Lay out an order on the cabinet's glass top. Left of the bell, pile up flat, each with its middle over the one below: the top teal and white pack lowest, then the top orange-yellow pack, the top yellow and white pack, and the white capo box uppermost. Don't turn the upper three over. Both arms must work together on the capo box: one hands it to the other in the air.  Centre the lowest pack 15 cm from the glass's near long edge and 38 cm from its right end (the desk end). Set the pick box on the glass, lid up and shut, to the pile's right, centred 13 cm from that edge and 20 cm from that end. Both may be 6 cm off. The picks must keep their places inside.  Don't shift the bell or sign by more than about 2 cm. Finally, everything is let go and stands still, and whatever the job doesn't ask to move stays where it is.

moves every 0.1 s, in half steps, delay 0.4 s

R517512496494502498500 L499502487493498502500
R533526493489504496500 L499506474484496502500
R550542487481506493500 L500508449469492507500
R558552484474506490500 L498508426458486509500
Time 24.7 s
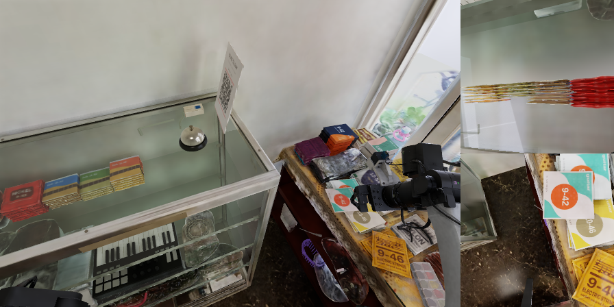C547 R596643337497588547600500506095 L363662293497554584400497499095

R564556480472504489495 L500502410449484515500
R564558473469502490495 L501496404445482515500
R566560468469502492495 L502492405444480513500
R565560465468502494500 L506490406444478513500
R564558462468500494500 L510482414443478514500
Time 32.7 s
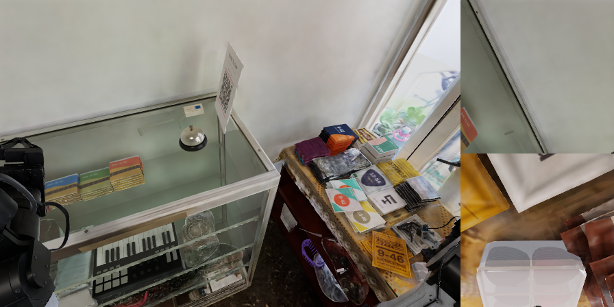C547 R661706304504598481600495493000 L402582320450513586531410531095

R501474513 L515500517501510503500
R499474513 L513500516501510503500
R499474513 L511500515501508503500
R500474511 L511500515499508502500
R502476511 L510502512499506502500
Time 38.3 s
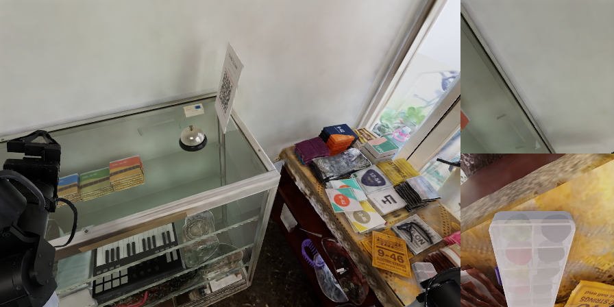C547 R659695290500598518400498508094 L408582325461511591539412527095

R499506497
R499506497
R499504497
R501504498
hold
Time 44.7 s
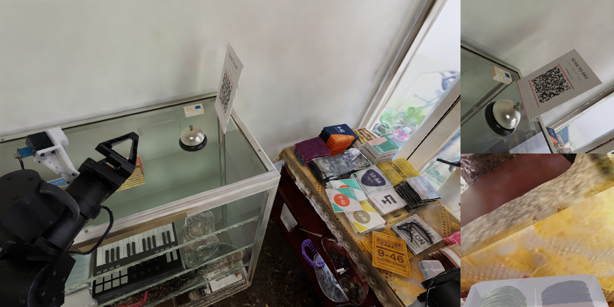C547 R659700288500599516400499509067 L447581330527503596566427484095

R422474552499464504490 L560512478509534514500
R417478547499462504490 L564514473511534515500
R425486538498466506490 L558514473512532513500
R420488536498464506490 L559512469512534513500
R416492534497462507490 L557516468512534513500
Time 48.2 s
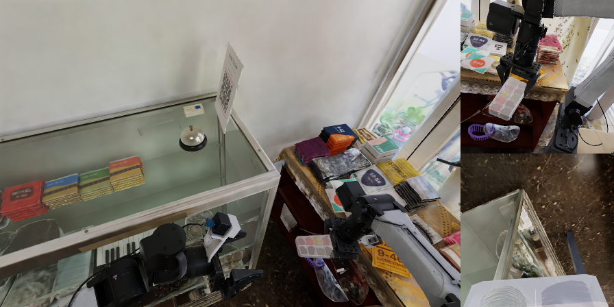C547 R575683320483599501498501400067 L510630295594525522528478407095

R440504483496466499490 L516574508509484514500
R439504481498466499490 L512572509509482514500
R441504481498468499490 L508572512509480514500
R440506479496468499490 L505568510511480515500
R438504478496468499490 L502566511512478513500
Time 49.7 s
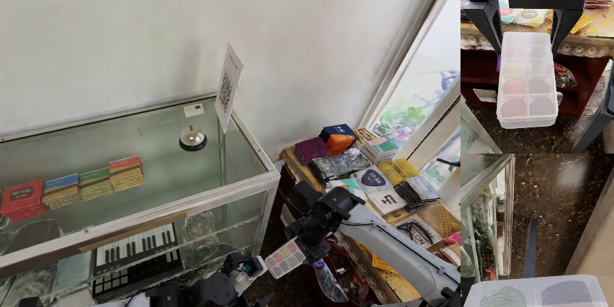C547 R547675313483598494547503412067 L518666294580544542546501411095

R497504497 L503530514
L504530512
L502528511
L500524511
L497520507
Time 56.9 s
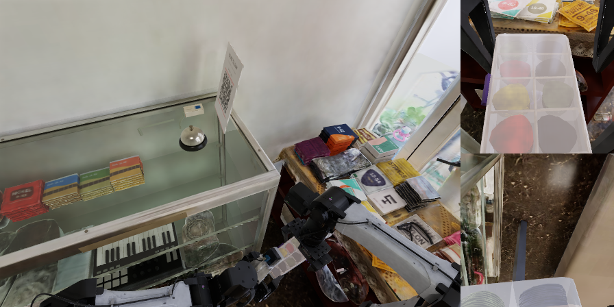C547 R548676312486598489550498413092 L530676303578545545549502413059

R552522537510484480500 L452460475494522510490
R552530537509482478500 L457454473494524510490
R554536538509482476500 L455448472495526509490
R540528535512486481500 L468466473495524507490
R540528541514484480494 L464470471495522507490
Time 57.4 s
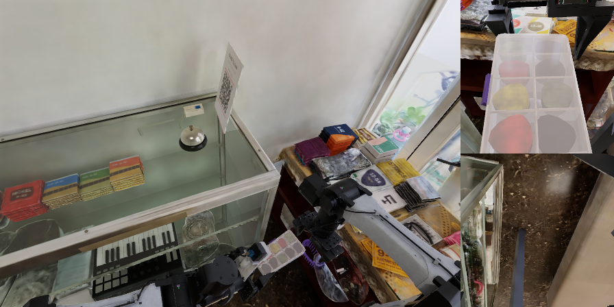C547 R558676317490599490552496414092 L521662302581540542547499412059

R543528544514482480494 L460470470495522509490
R548534548515482478500 L455456472495522507490
R552536550516480474500 L451438472497520503490
R553536552517476472500 L450438468497520503490
R547530550516478474500 L457456468496520505490
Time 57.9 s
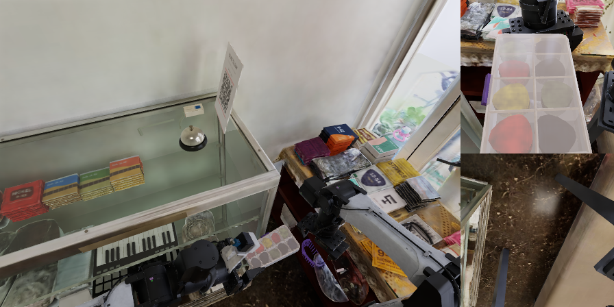C547 R565681319504599490560490421088 L514651301584541535540497408059

R550530554516476474495 L455460468495518507490
R551532556517474472495 L454462469495518509490
R544526551516478476500 L462470470495516507490
R547526555516476474500 L461464472496514505490
R551526558518472470500 L460464472493514506490
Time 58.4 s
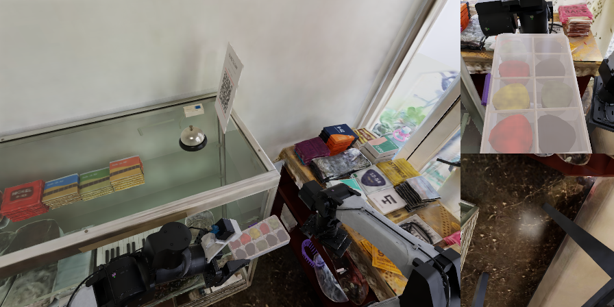C547 R573688323519598494568482429086 L504635300587538532536497407059

R556528560517468466495 L457456479493512506490
R555528564516466463495 L460452482496510505490
R551524567518464464495 L467464485493510506490
R550520571519464462500 L474476490490510509490
R548516570519464462500 L479482498490508509490
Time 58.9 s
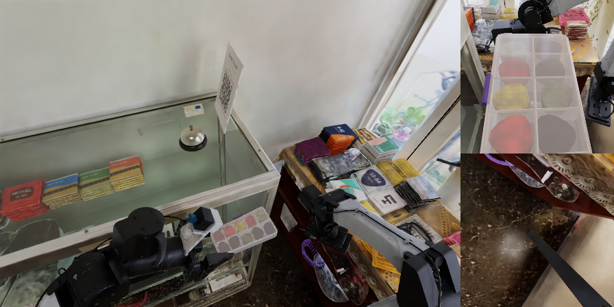C547 R581694327534594501576474441081 L495622300587538532536497407059

R545512571519464462500 L482482502491508507490
R542508570519466462494 L484486507491508507490
R537506570520466460494 L484486513492506505490
R535502571518468460494 L488492521492506505490
R531498570518468458500 L488496525490506505490
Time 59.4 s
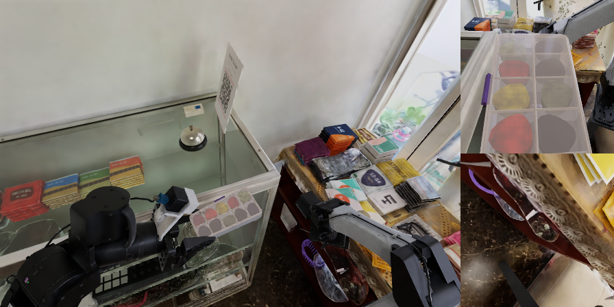C547 R588701333550586514582459460076 L486609303585537537541499409059

R527492570518468458500 L490500532490508503490
R523488569520470459500 L487500538490508503490
R519484567519472456494 L486506542491508501490
R515480566519472456494 L485506544492510499490
R510476564519474456494 L484514547492510499490
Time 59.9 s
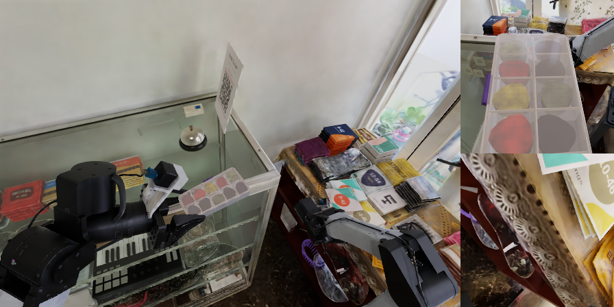C547 R594705339561575526579444476068 L481603310581540542546500411059

R506472562520474454500 L482512547495512496490
R502468561520478454495 L479516548496514494490
R501464558518480453500 L476520551497514492490
R496460554518484453494 L472526551497516490490
R496458550518486453500 L471528549498516489490
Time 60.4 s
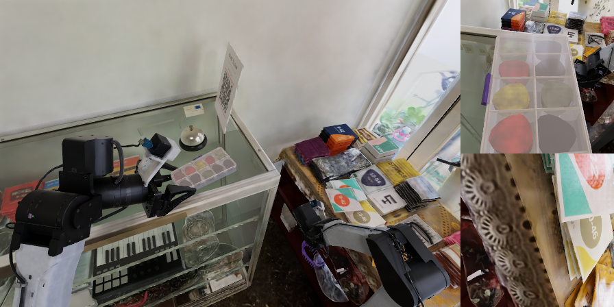C547 R597707345571558540566425492061 L475603325577543546552498415059

R496460539519492467500 L485520527498518489490
R497458535517494468500 L492522516498520489490
R495456535518498470500 L496524509499522487490
R495462530515498472500 L495526509499520487490
R493466525513500471492 L497534507495520490490
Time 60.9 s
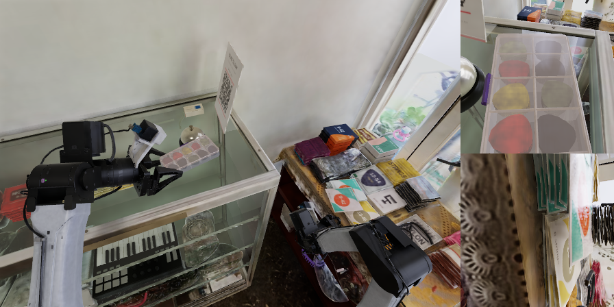C547 R597707352576537553541409504053 L465607341576543548554498416059

R494464521513502473492 L506538502493520491490
R495464519514504475500 L509536499491520490490
R499464515515504482500 L512530492489516489490
R500466511516506487500 L512526490489516489490
R499470508516506491500 L514526491487514489490
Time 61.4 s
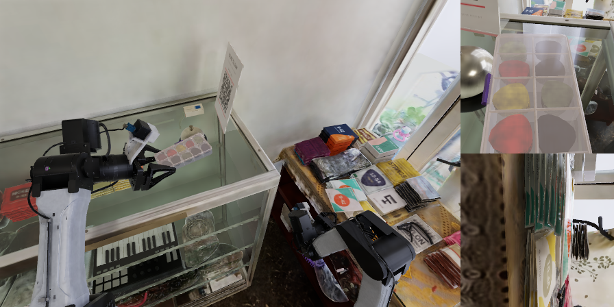C547 R596706356578523558521403509048 L460611346578542547551501414059

R499474508516506493500 L514528491487514489490
R499476508514506492500 L512530492487514489490
R500478506513506494500 L512530492487514489490
R500478506516506498500 L512526492487514489490
R500476504518506503500 L515520489486512486490
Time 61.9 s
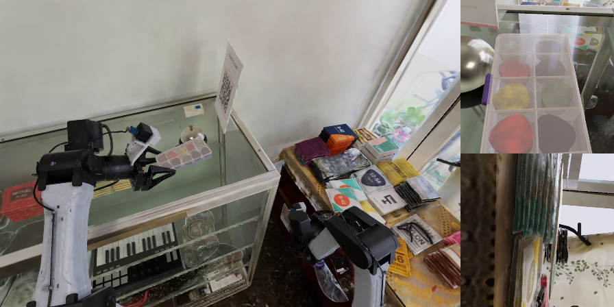C547 R595704358580513559508401512046 L460615347579543544548502412059

R500478504519506505500 L516514487486510486490
R501480503519504505500 L515512484486510486490
R500480504519504505500 L515510484488510487490
R500482504517504506500 L515510484488510487490
R501486503513502505500 L513508488488508487490
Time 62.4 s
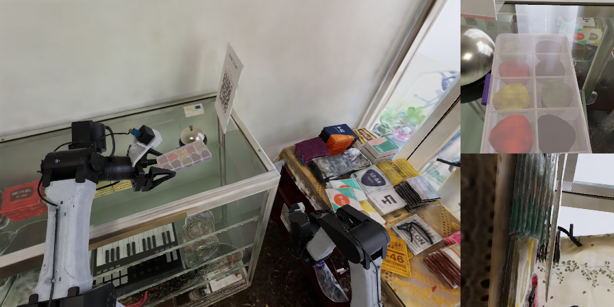C547 R595704358580510559502401514046 L459618348579545542546503411059

R501490503509502504500 L512506492492506488490
R500492504509500505500 L508500495497504492490
R501496503 L504500495
hold
hold
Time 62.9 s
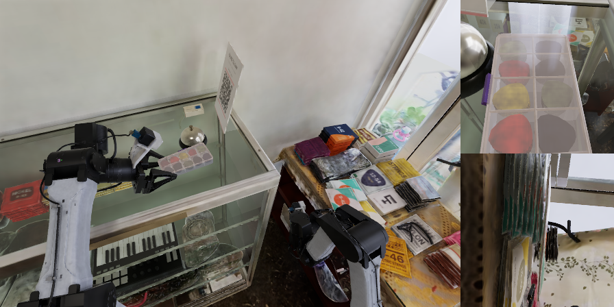C547 R595702358581507558503400509046 L460619347582543538543497410059

hold
R510500508 L499502497497500501526
R518500515 L499502497497500501526
R524500522 L499502497497500501524
R529500526 L497504501
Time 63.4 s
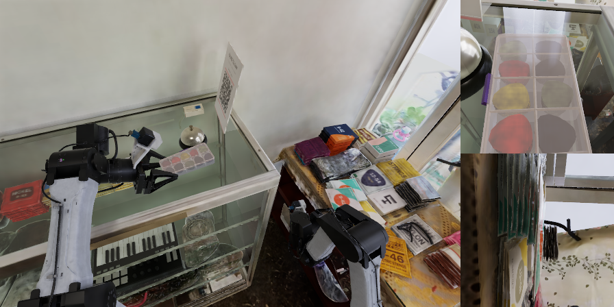C547 R595701358581507558504400506046 L461619347584541536542495409059

R523502524 L486490497503496503500
R517506522 L475476493506492502500
R512508518497496497500 L468460488505488498500
R512508518 L468452483507486494500
R513508516 L483450478498482484500
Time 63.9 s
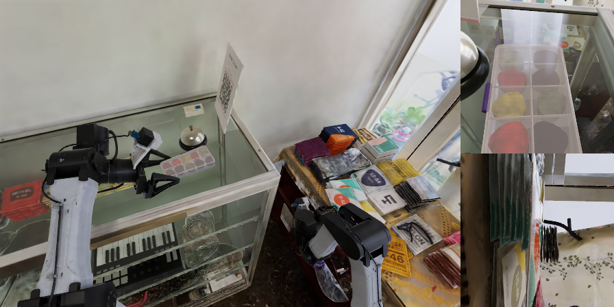C547 R599701361582507557506400504046 L461618346584540535541494409084

R515506517 L496448471490478475500
R515504517 L507444466484474468500
R513506516 L507442471484472464500
R508508512 L503442480484470464500
R503510508 L501444487483470461500
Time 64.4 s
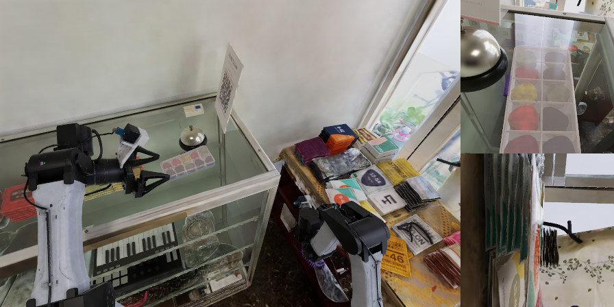C547 R602701363582507557505400504046 L456613344581539543550492414084

R502510505496496499500 L499444491482470463500
R500510504 L498446493484470464500
R501508503 L496456500490476475500
R503508503 L495470509497484486500
R503508503 L494480515500490494500
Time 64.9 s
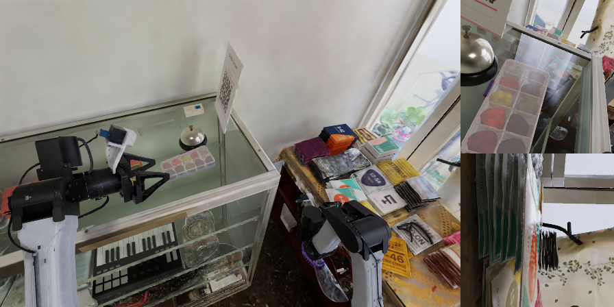C547 R604700365582507557505400504046 L457606336579529553560470426084

R502506501 L494490517503494499500
R499500502498500499460 L494492515504494500500
R497496501500500500460 L494492515507496503500
R498494499500500500476 L495492513507496503500
R498490499 L497494507506498502500
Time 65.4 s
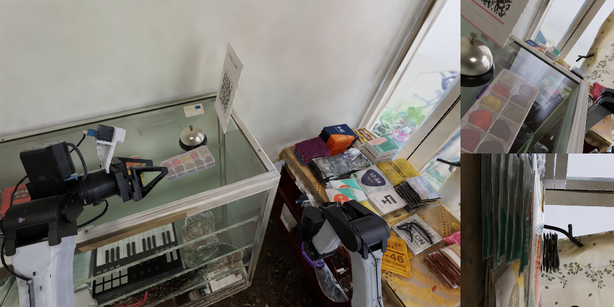C547 R604701365581507558505400506046 L457601334577523559563456436084

R498486499 L499496504
R498480499
R495466496
R492456493
R492460493
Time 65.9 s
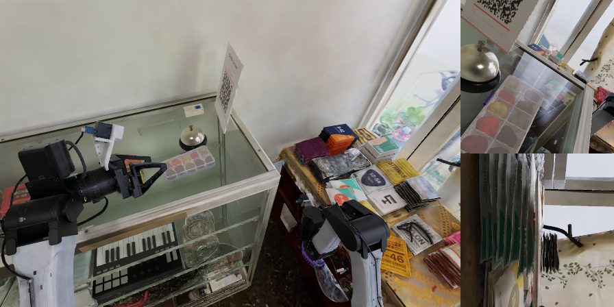C547 R604701366581507558505400504004 L457600336576522561564458436084

R494464489
R492474486494502498498
R492474486
R491472484
R493474484
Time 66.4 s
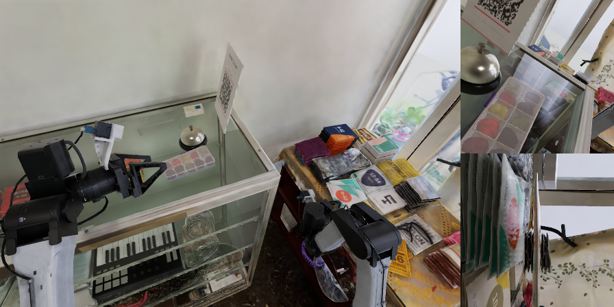C547 R604695366581506558505400504004 L456600336576522562564458436084

R493476484
R493476484
R493478484
R494482487
R496488488
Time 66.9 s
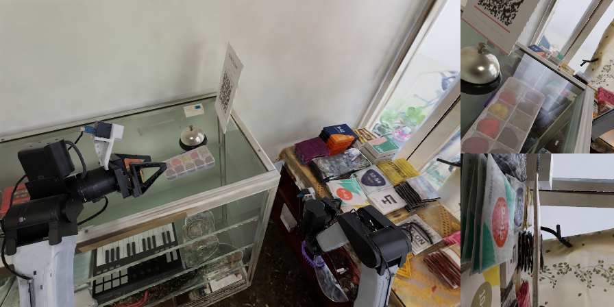C547 R603691366581507558504400505004 L456600336576522562564458436084

R496490488
R496490488
R496490488
R495488490
R497490490
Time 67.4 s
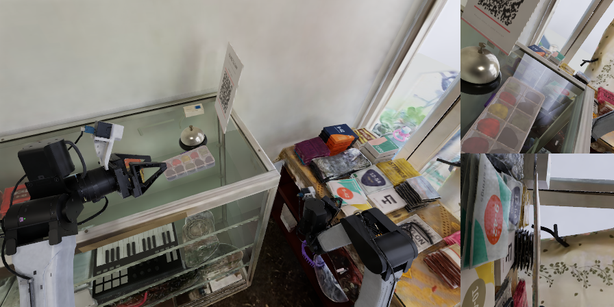C547 R602689365581507558504400507004 L456600336576522562564458436084

R500496494
R502502494
hold
hold
hold
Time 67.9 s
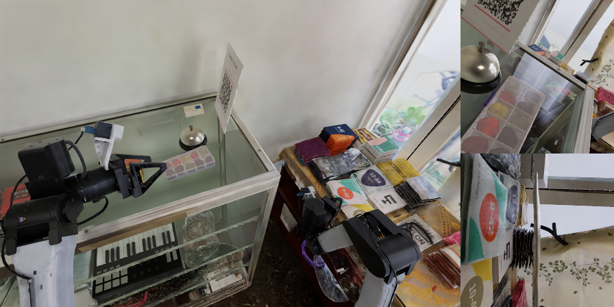C547 R602687364581507558504400505004 L456600336576522562564458436084

hold
R492472493501490503498 L509494493501498498500
R488444482503480503498 L521486485
R485438483505478504498 L522482483503496497500
R480434486506472502498 L521472478506492496500
R473444487501466498498 L519468477507490492500
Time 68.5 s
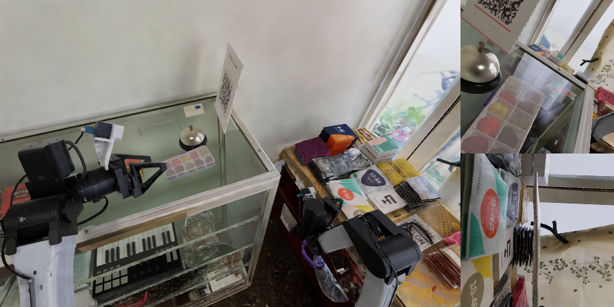C547 R602687363582507557504400506004 L457600336576522561564457436084

R469440481497460497497 L523466479505488491500
R462428483501458496498 L523466479502488488495
R456428485504456495498 L521466480501486485495
R453444488500458494498 L515470484499486485500
R450450489499458491498 L512470485498484482500
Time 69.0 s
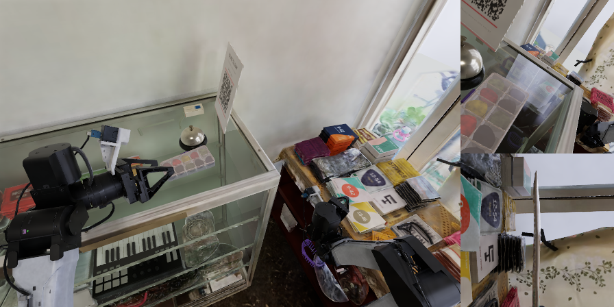C547 R600673357574505567507400499004 L462599332577521561563455437084

R446446490499458491498 L509470487496484481500
R446446490501460492498 L509472487496486481500
R443444491502460490498 L506472485496486481495
R441440492502460490498 L505474487495486481495
R439430491504458491498 L506476485495486479500
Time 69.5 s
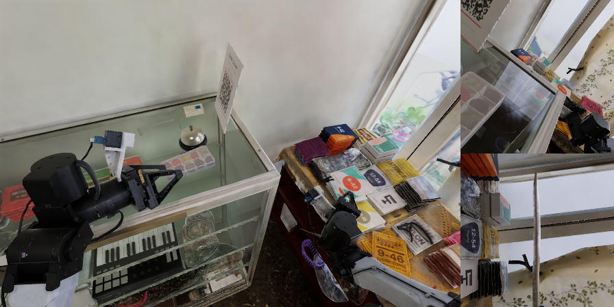C547 R595658352559499581510401492004 L467596327576517562561449439080

R451442498505468493498 L501478492498488484500
R452438497505470493498 L498478493498486484500
R446438494505468493498 L498476493496486481500
R439422487507462494498 L502478488495488481500
R451426488508470497498 L498480493496488483500
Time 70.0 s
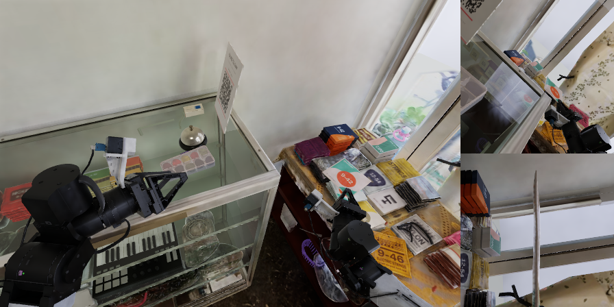C547 R586645347538493592510401489004 L471595322575514564558439446075

R452426486508470497498 L497480492496488483495
R446432485505468493498 L497482492495488481495
R439424481505462493498 L498484489493488480500
R448436484505470493498 L495480492496490481500
R450432481506468496498 L495478492496488481500
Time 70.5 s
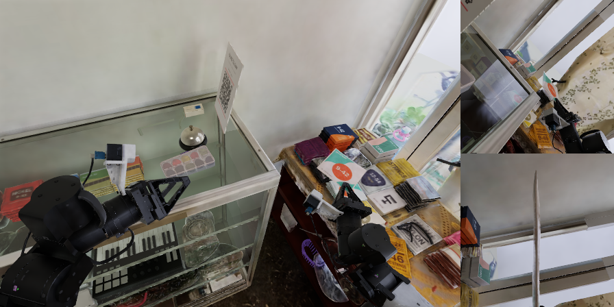C547 R579633344522488597513402485004 L473594319575512565554431452074

R442436478505466493498 L495482492495488481500
R435424473505460493498 L499484487492490477500
R429422468505458493498 L497484486490488477500
R425424467505456493498 L494484487488488476500
R426436469503458493498 L494484489490488477500
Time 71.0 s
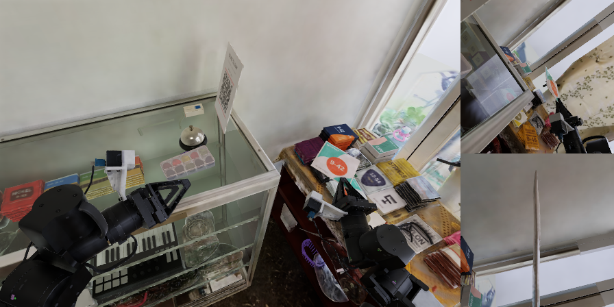C547 R571622340504485599515402485004 L474595316574512566549423459071

R422446470502458490498 L491488490488486476494
R416452472500456489498 L494490489486486475494
R419460475500460489498 L491488490490488477500
R416464472501458487498 L488488491488486476500
R412468468501456487498 L488488491488486476500
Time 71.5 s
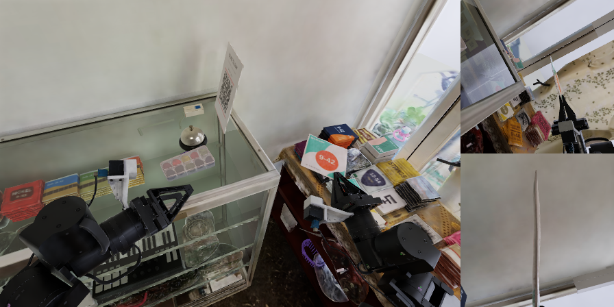C547 R560608333481482596518403486004 L476597313574511566542415468070

R419470471501460487498 L491484490490490477500
R415476470501460487498 L488486491490488477495
R412480466501458487498 L488488491488488476495
R416484468501462487498 L492488488490490477500
R415488465501460487498 L489486489489490474500
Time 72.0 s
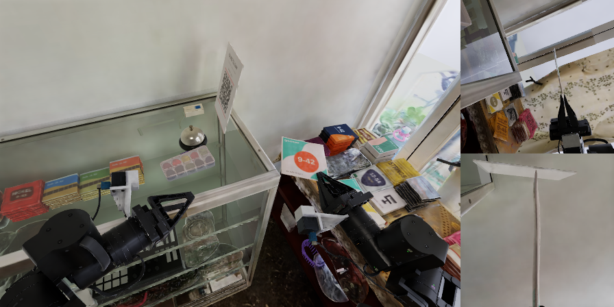C547 R547603328459485590516402491004 L477599309574512566535409477066

R413492460502460488498 L487484491489490474500
R418492462502462488498 L487482491491490473500
R416496457502460488498 L489478489491492473495
R417498455502460488498 L490478488492492471495
R419500454504460491498 L487476489492492471500
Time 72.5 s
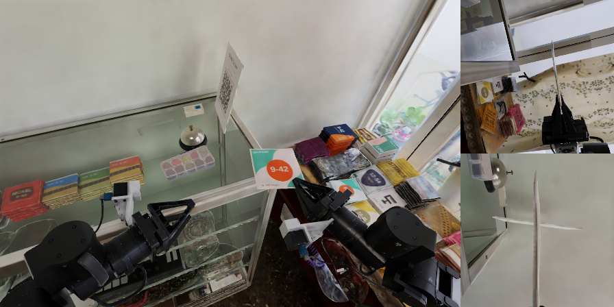C547 R531601322437492577510401498004 L478601306575512566526404488061

R427478457504464491498 L486474486491494467500
R439448459505468493498 L484470485488494463500
R458442469505478498498 L502470505493494469500
R477460481506484500498 L518470526496492477500
R489488489505490498498 L516472532500492483500
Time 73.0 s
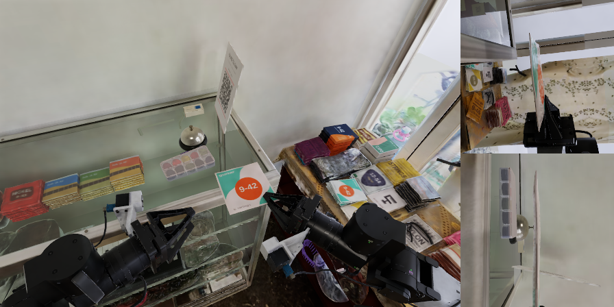C547 R515606316421501561500400502004 L479602302577510564516401496057

R490496494503494497498 L522476536501492487500
R491492496504494500498 L522478532502494488500
R490490498504496500498 L522474528504496489500
R493488497 L520476525504498489500
R496488499 L515476521504498489500
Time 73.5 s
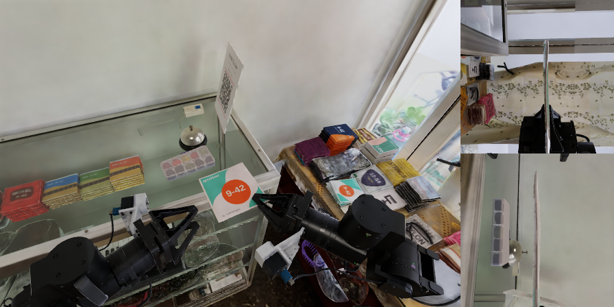C547 R510600312415502553499400502004 L481601302577506564507400502057

R499488497 L512474518504498489500
R500492500 L509474514504498489500
R500494500 L509476516504496489500
L509476516504496489500
L507476516504496491500
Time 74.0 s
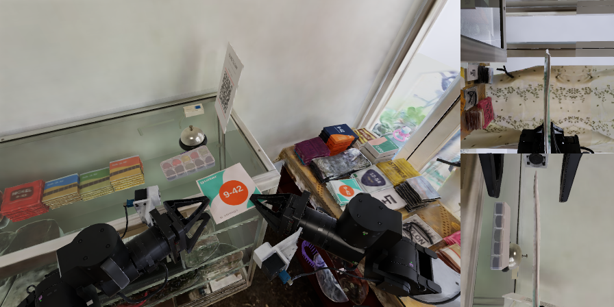C547 R509599311414502552498400501004 L487602307576506564506400502057

L501478513504496491500
L496476509504496491500
L493474506504496489500
L492474503504496489500
L492474503504496489500
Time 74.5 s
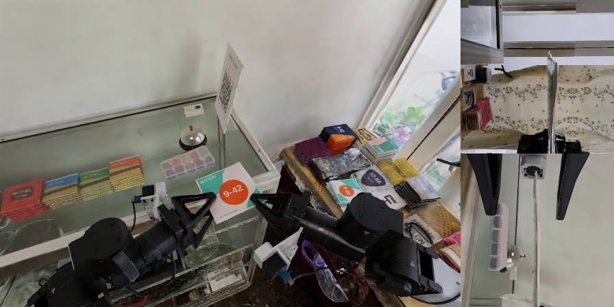C547 R509599311414502551498400500004 L490602309577506564506400502057

L492476503504496491500
L492480503503498493500
L493484502504498495500
L496488500503498497460
L497490497503500497460
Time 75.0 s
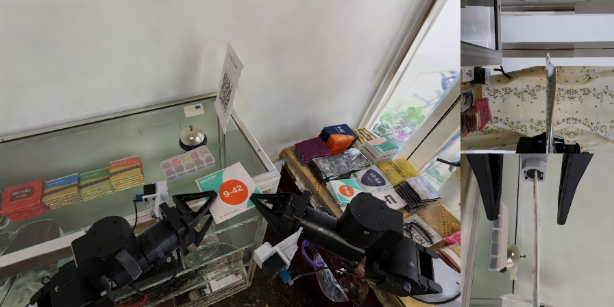C547 R509599311414502551498400500004 L490601310576505564504400502057

L497494497501500498462
L497496497500500500483
hold
R500504500
R500504500
